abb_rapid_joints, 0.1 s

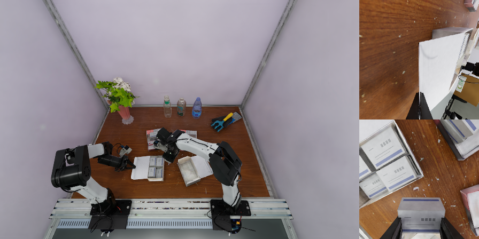R joints 52 110 85 -55 -3 -12, 249 9 95, 8 17 -98, 89 -46 -1, 48. L joints 14 96 41 -52 48 21, 206 231 48, -1 -77 -64, 1 -64 77, 1. Camera -120 -47 889, 64 0 -77, 0 -100 0
T_ROB_R: MoveAbsJ [52.3,109.5,85.3,-54.6,-3.2,-11.9], vmax, fine, tool0;
T_ROB_R: g_MoveTo 47.5;
T_ROB_L: MoveAbsJ [13.9,95.7,40.5,-51.6,47.9,21.0], vmax, fine, tool0;
T_ROB_L: g_MoveTo 1.0;

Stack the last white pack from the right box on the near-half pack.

T_ROB_R: MoveAbsJ [57.0,106.7,83.8,-52.5,-4.5,-16.9], vmax, fine, tool0;
T_ROB_R: g_MoveTo 27.8;
T_ROB_L: g_MoveTo 0.0;
